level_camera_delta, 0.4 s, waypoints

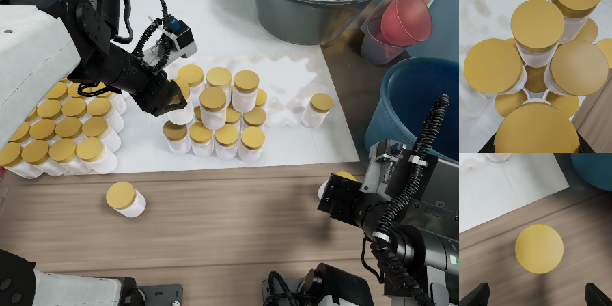R 244 430 135, 19 82 54, 94 0 -34, 83. L -105 362 319, 44 83 35, 62 0 -79, 54. Camera 550, 2 89 46, 100 -2 0

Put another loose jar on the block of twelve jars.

R506510513501500499501 L505506505501500499488
